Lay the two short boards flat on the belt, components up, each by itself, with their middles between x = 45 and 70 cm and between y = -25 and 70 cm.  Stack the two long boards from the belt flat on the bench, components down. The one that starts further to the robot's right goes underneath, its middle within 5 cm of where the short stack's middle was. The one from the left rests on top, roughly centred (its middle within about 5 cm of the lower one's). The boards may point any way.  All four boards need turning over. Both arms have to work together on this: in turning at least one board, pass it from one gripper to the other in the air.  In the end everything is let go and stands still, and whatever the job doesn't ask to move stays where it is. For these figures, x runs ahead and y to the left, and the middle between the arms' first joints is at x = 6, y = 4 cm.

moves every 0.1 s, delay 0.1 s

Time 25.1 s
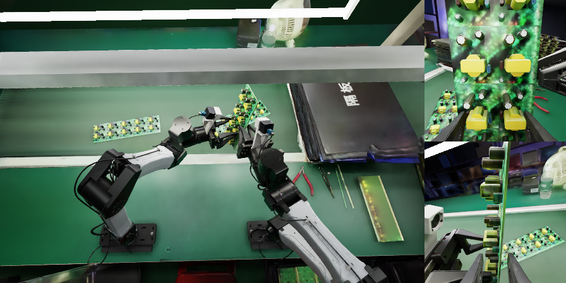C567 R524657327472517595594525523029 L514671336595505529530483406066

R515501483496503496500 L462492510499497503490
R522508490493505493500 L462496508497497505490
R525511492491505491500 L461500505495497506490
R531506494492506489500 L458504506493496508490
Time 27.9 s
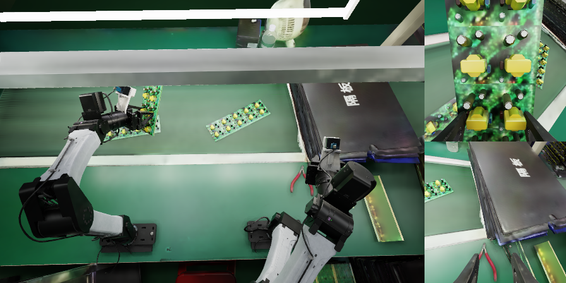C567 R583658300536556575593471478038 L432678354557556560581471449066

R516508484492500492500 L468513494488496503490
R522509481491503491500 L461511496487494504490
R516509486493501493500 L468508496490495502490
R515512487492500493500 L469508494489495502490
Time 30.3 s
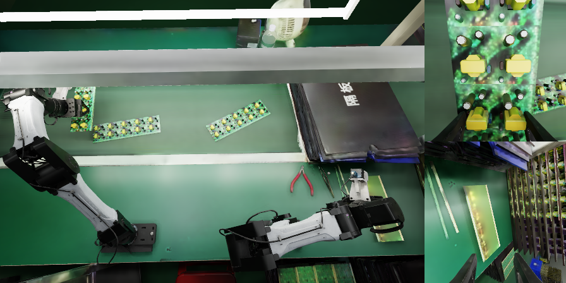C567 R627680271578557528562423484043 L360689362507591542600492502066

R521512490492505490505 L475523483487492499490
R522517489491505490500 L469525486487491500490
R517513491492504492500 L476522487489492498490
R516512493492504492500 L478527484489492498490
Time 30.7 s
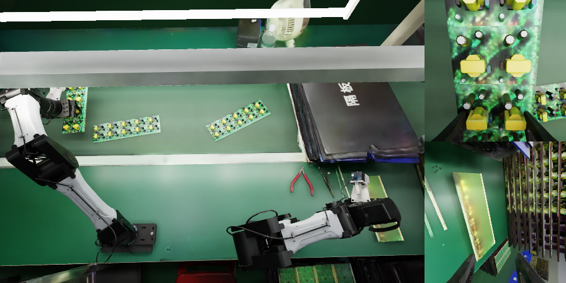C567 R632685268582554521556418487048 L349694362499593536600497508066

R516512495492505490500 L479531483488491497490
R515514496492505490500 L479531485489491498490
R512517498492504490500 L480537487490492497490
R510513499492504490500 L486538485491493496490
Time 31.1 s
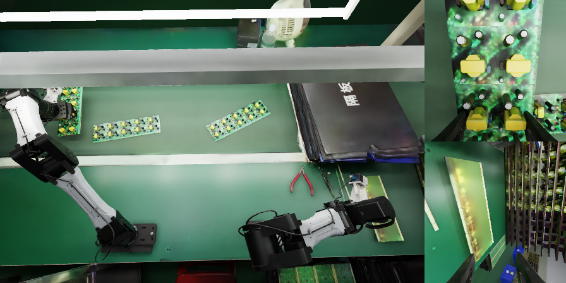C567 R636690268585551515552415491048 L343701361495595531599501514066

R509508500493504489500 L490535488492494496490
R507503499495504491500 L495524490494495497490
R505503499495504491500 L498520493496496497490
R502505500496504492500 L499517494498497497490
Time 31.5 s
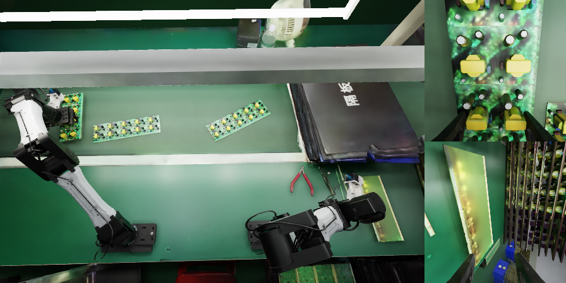C567 R638694268589545509545411496048 L339710360494596526598502518066

R500509501495503493500 L501520494497497496490
R499509500496503494500 L503523492496497495490
R500504498497503494500 L503521491496497495490
R499503499497503494500 L504521491496498494490
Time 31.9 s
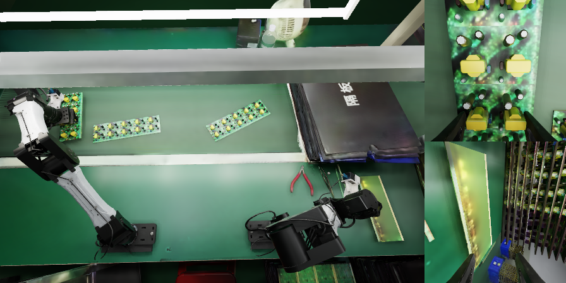C567 R638697270591541507541409499048 L337712361492596527598503518066

R497504500497502495500 L505522490495498494490
R495508501496502495500 L505522490495498494490
R495508500496502496500 L505520490495498494490
R496505498497503496500 L505517489496498494490
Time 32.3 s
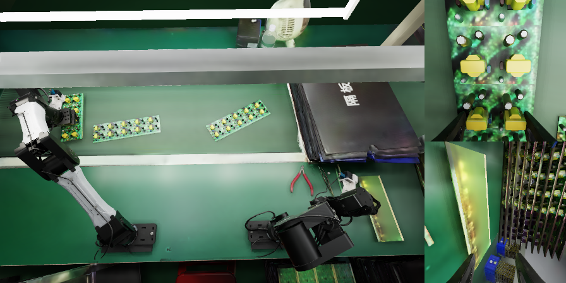C567 R638699271592538505538408501048 L337714362492596527598503518066

R498500497498503497500 L505515489496498494490
R498499496499502497500 L506514489496498494490
R497502496 L506513489496498494490
R496504497 L506513488495498494490
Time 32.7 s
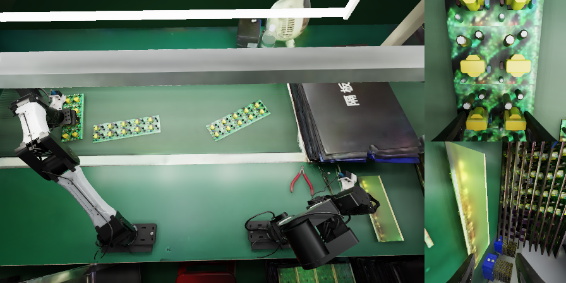C567 R638698271594535504535406501048 L337715362492596527598503518066

R496505497 L506512489496498494490
R497505497 L506511490496498495490
R498503499 L506506494497499496490
L506505495498499497490
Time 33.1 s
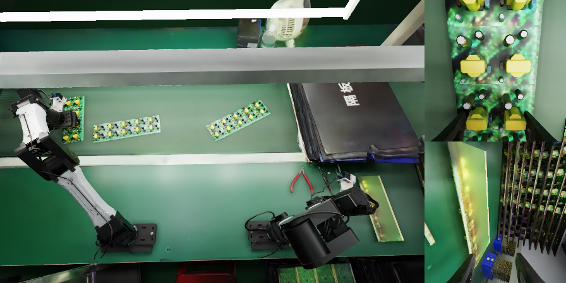C567 R637699270594535503535406501048 L337717360494597525598501519066

L505504495498499497490
L505504495498499497490
L505504495498499497490
L505504496498499497490
L505504496498500497490
L504504496
L504504496
L504504496
R503507500 L504500497
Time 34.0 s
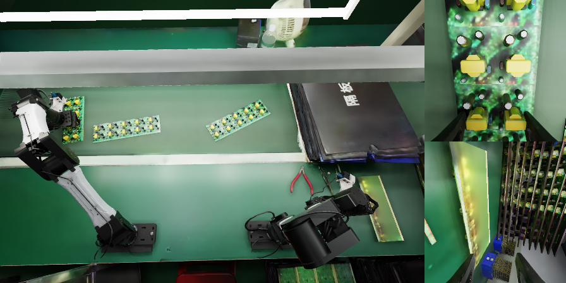C567 R637699270594535503535406502048 L337717360494597525598501520066

R506514500 L503497498
R509519500500499500500 L500496500500501501517
R511516501 L499497500499501502517
R514508501503498496500 L499497500499502503515
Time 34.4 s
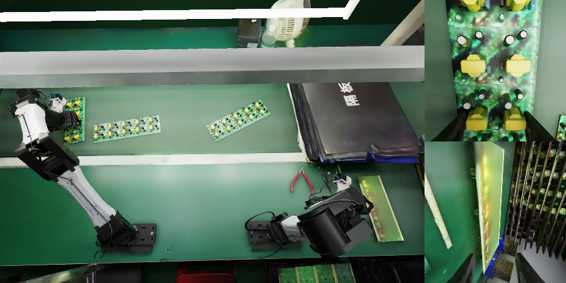C567 R637707270592540502540408504048 L339717358499597523598496522074

R516503502503498494500 L493494505502502506500
R518499503504498494500 L490482506503503507500
R519497505503497494500 L491471504503503507500
R522492505504498493500 L493462500503503507500
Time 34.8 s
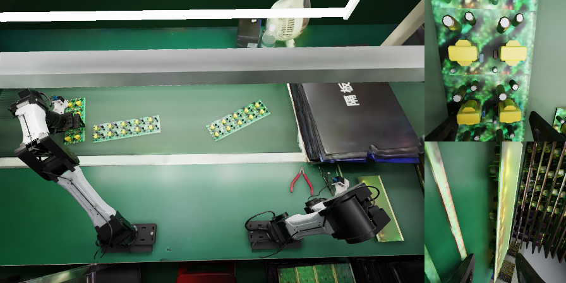C567 R640714269591541502541409505048 L341718356502598520597493522081

R522491505503498494500 L493455500504503508500
R517491504503498495500 L492460502505503508500
R515493504502498496500 L492453504506503509500
R514496503502499498500 L491450505507503510500
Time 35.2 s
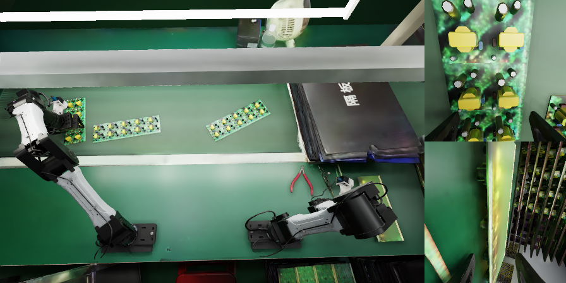C567 R644713270593537504537407504048 L342716354504598517597492523081

R513497502 L491449506508503511500
R512497501 L491450507508503511500
R509500501 L490453507508503511500
R508502501 L491459506507503510500
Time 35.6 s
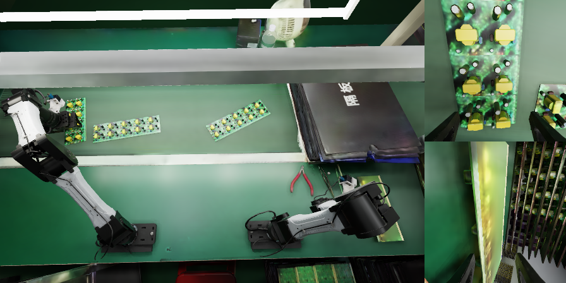C567 R647712271593536504535407503048 L343709353504598518597492523081

R508501501 L491461507507503510500
R508500500 L490461508507503510500
R508500500 L489459508508503511500
R507502500 L489458509508503511500
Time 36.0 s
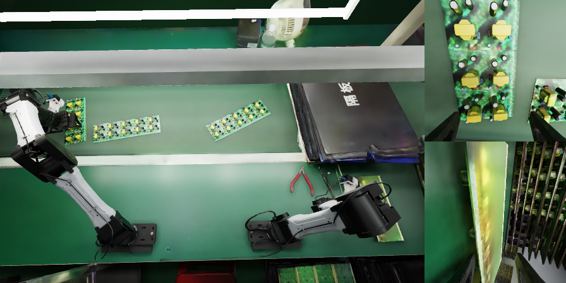C567 R648712271594535504535406502048 L344708351505599516597491523081

R506503500 L489461509508503511500
R505503500 L488464509508503511500
R505501500 L488465510508503511500
R505500500 L487465510508503511500
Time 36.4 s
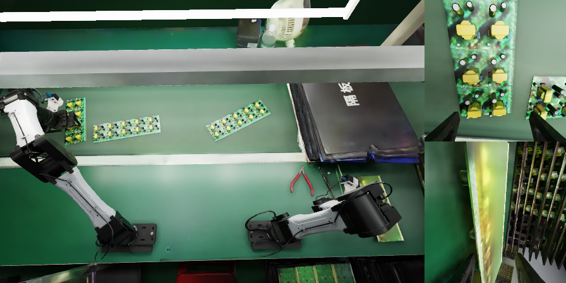C567 R649712271593536504535407503048 L344707351505599516597491523081

R505500500 L487466510508503511500
R503501500 L487466511508503511500
R501502501 L488470510508503511500
R500502500 L490478508506503509500
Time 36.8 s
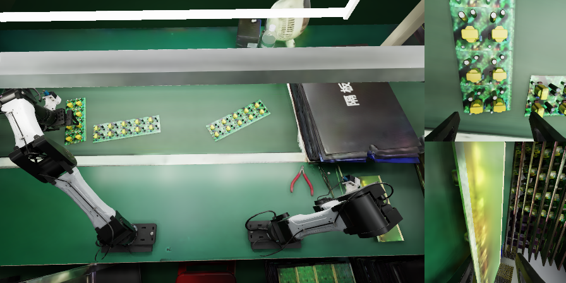C567 R650712271593535505535406502048 L343700352500598521597495522081

R500502500 L493491505503502505500
L498506501
L500512500
L500512500
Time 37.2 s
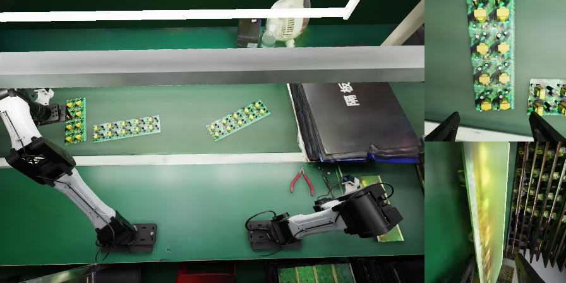C567 R650713271593536505536407502048 L341695354495597525598500520081

L501512499498500498500
L501512499498500498500
L501512499498500498500
L502511499498500498500
L502508499
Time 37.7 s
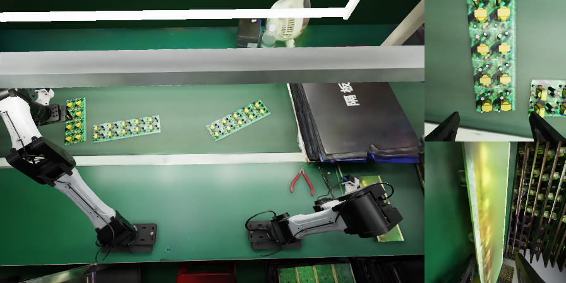C567 R650713271593536505536407502048 L341696354495597525598500520081

L502504499
hold
hold
L500496501
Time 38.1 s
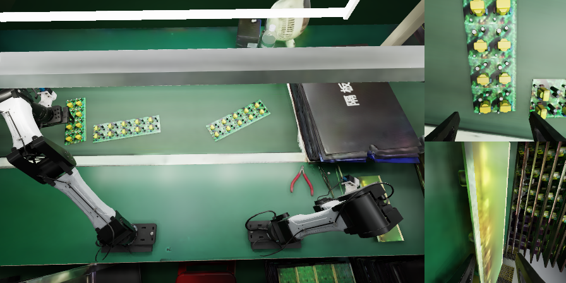C567 R650713271593536505536407502048 L341699353497597523598499520081

L500495501
L500495501
L500495501
L500496501
R501496500500500499485 L500496501
R502495500500500499485 L500496501
R503493500500500499474 L499496501
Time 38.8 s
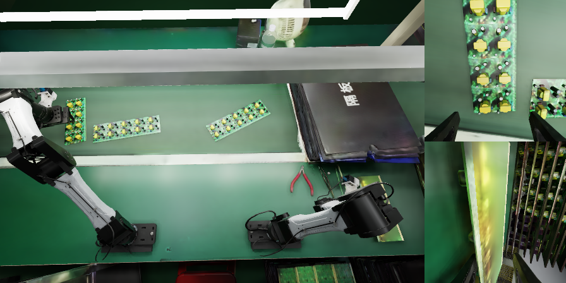C567 R650713271593536505536407503034 L341699353497597523598499520081

R505490501500500499482 L499496501
R506488501500500499474 L500497500
R507485501500500498483
R506487500500500498495 L516497502502502497500
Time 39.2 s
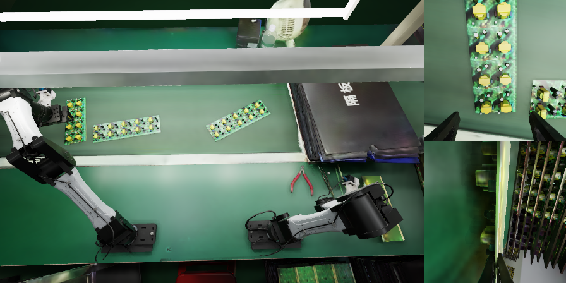C567 R650712271593538505537407503005 L341698354496597524598499520081

R504489500 L530494505505505494500
R504478494501501498500 L541490505508507492500
R505466489503501497496 L546479512513509493500
R504468489503501497496 L532476514513507497500
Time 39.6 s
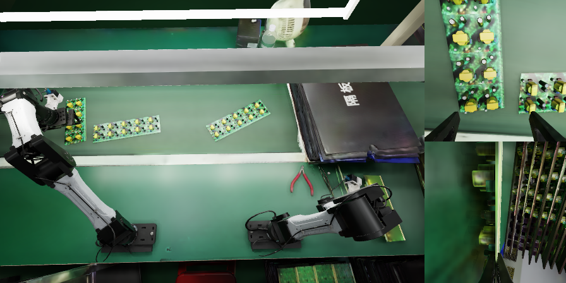C567 R651707270593536505536407502003 L351700352506597524598490516081

R503467488505501497500 L528478513514506497500
R503465489507501496500 L528484511513506497500
R504460489509502495500 L531489506511506495500
R505449490512502492498 L533486508512507496500
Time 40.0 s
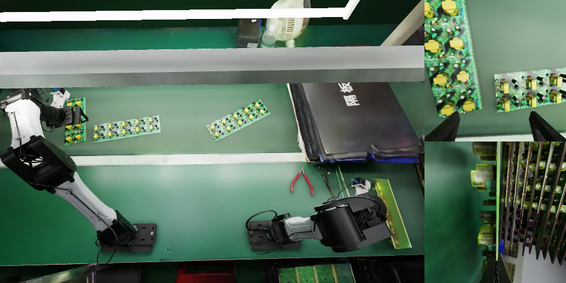C567 R651701265593536503536407498003 L359697353511594531598485510081

R503446494514501491498 L534484510513507496500
R501444494515501491498 L536483508513507496500
R501457497512501493498 L525485508511505497500
R497457503512499494498 L526486507512505497500
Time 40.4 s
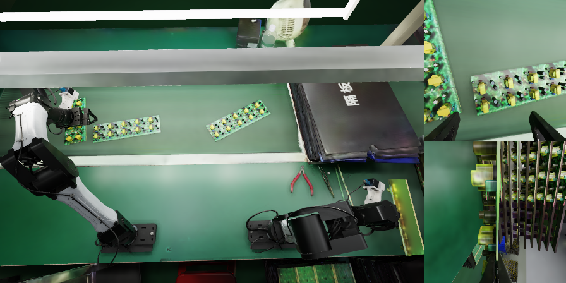C567 R651686261596528504528405486003 L371695354519591538598479502081

R493456507512497494498 L528487506512505496500
R490447509514496493498 L535488503512506495500
R487442515514493492498 L538485505514507495500
R485444521513491493498 L538484506514506495500
